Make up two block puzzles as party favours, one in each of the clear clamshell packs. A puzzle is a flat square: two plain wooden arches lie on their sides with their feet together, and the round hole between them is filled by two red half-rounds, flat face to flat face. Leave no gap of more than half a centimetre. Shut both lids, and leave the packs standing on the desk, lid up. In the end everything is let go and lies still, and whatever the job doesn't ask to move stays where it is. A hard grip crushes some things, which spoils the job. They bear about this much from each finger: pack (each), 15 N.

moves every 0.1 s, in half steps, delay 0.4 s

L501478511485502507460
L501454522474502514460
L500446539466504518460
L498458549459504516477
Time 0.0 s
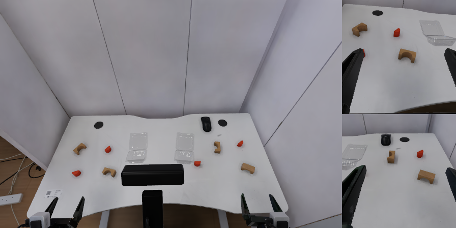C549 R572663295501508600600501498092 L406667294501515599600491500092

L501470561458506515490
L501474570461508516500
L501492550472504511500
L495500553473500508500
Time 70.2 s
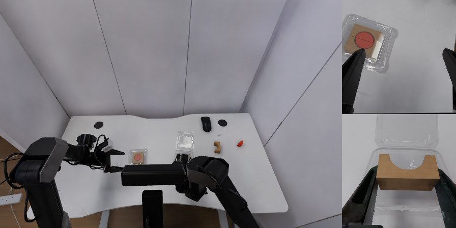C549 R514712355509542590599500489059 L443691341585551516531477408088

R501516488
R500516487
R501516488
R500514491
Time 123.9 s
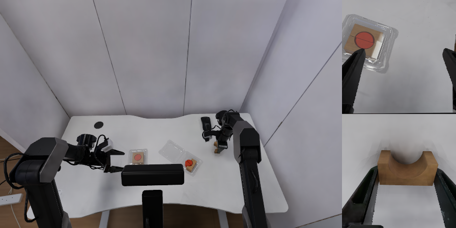C549 R563717374494600499510501600059 L443691341585551516531477408088

R482486495499536498500
R482490490497536499500
R481492491497534499500
R482492490497536499500
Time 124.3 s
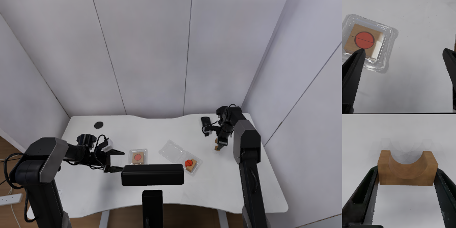C549 R561708374494600501528501596059 L443691341585551516531477408088

R483492492499536498500
R483492492499536498500
R482494490499536498500
R481494491499534498500
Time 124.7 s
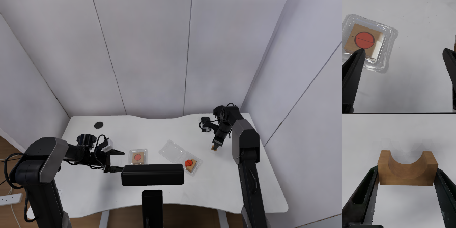C549 R558707372495600500554503584059 L443691341585551516531477408088

R482494490497534499500
R483496492497536499500
R483496492499536498500
R482496490499536498500
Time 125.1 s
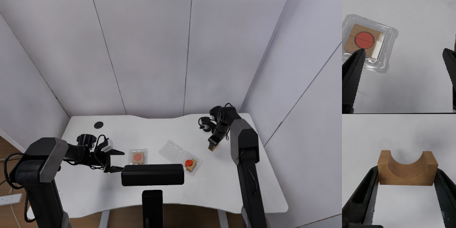C549 R554706370496600500575503566059 L443691341585551516531477408088

R482494489499536498500
R482496490500536500500
R481496491500536500500
R483496492499536498500
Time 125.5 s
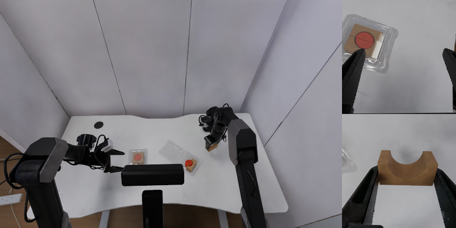C549 R551705369497600499590503543059 L443691341585551516531477408088

R483496492499534498500
R482498490499536498500
R482498490499536498500
R481498491499534498500
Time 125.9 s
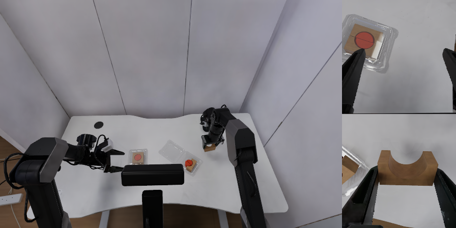C549 R547705367498600499599502516059 L443691341585551516531477408088

R481496493499536498500
R482496490499536498500
R482498490499536498500
R482498490499536498500
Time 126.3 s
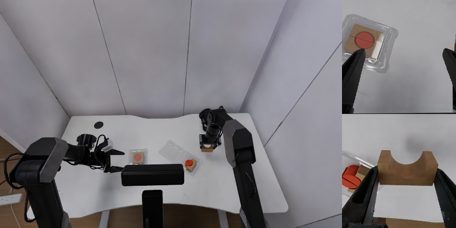C549 R544705365499600499599501488059 L443691341585551516531477408088

R482498490499536498500
R482498490501536497500
R484498490501534497500
R483498488499534498500
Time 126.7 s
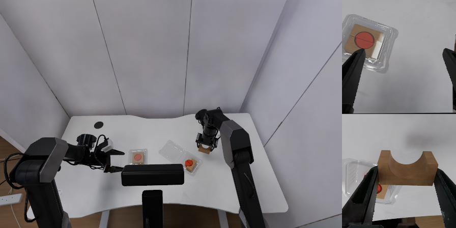C549 R540704364499600499592500461059 L443691341585551516531477408088

R484498490499536498500
R482500490499536498500
R482500490501536497500
R482502490499536498500
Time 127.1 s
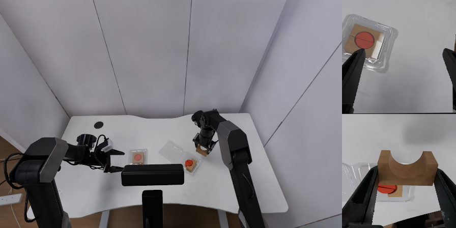C549 R537704362501600498578498437059 L443691341585551516531477408088

R483504488499534498500
R482502490501536497500
R481502491501536497500
R481500493499534498500
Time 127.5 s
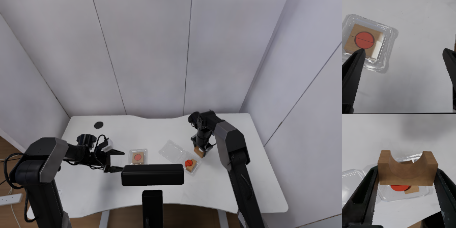C549 R533704360502600498557497418059 L443691341585551516531477408088

R483500492499536498500
R483502492501536497500
R482502490501536497500
R482504489501536497500
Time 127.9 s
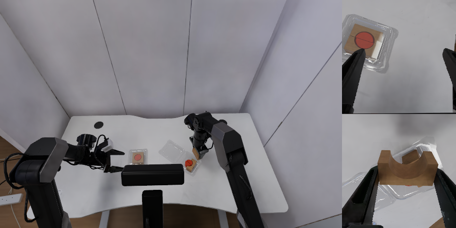C549 R530705358502600497532497405059 L443691341585551516531477408088

R482504490501534497500
R482504490500534496500
R482506490500536496500
R482506490501536497500
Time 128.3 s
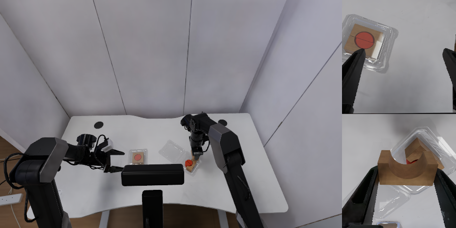C549 R526705357503600497504497400059 L443691341585551516531477408088

R482506490501536497500
R489504496500520500500
R491504495500516500500
R489504496501524497500
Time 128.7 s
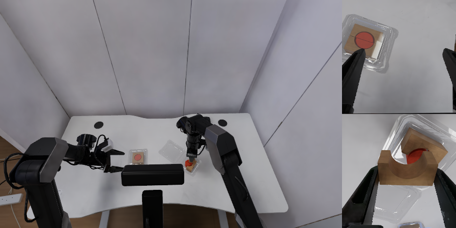C549 R523706355505600497476498403059 L443691341585551516531477408088

R489504494501522497500
R488506492501522497500
R489504494501526497500
R489504494501522497500
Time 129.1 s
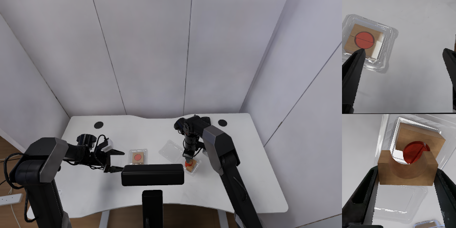C549 R521707354505600496459499409059 L443691341585551516531477408088

R494504496500510500500
hold
hold
hold
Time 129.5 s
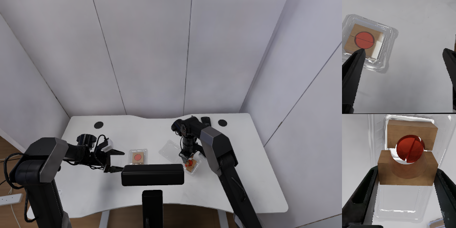C549 R518707352506600496444500417059 L443691341585551516531477408088

hold
R484506509
R467512519502500499500
R477528517
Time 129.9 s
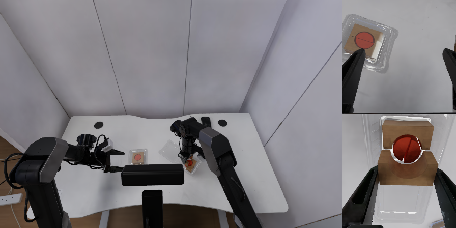C549 R518708352506600496443500418059 L443691341585551516531477408088

R495538504
R507524497
R509516496
R510516498
R512516497
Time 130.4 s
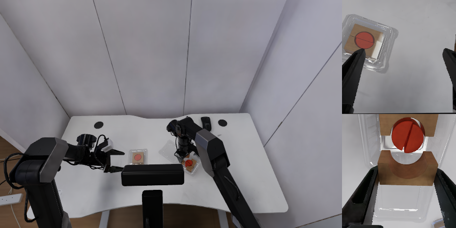C549 R514712354506600496444500417059 L443691341585551516531477408088

R508512498
R507508497
R508508494
R507506497
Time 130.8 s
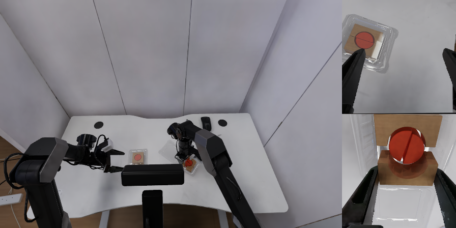C549 R515715353506600496444500417059 L443691341585551516531477408088

R509504496
R509502496
R507500497
R504500500
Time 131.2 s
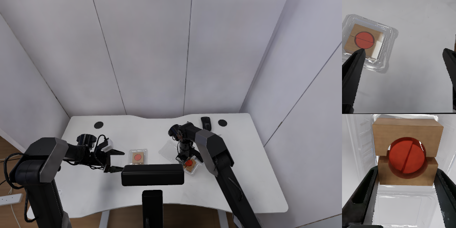C549 R516717352506600496444500417059 L443691341585551516531477408088

R503500501499500498514
R503500501499500498506
hold
hold
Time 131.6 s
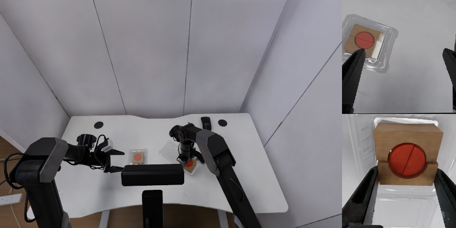C549 R517717351506600496444500417059 L443691341585551516531477408088

hold
hold
hold
hold
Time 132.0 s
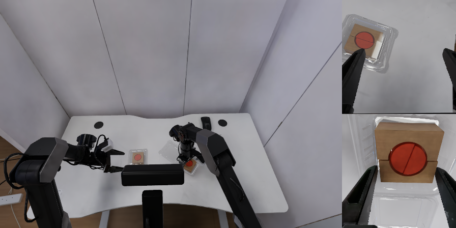C549 R517717352506600496444501417065 L443691341585551516531477408088

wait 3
R497488499
R497474499
R494458501503494501500
R492448502506486499500
R486462502513476499500
R476480500516468497500
R475492494515466493500
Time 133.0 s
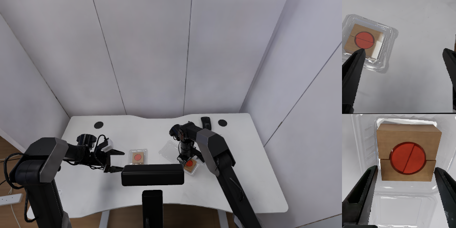C549 R518714351507600496444500417065 L443691341585551516531477408088

R476496491515466493500
R477496493515466493500
R478494495514466492500
R476494496513466490523
